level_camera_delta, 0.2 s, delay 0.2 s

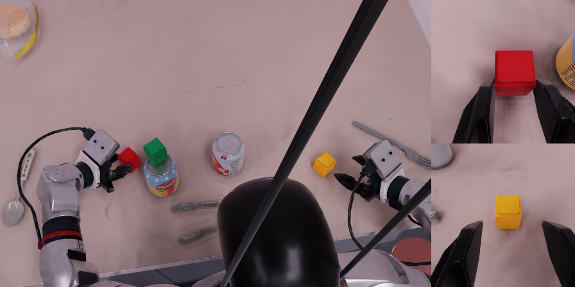R 263 833 414, -57 51 64, 75 1 66, 53. L -193 870 445, 52 63 58, 75 -2 -66, 32. Camera 906, 0 87 49, 100 0 0

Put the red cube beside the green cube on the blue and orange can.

R500500500500500500501 L495427462502502501486
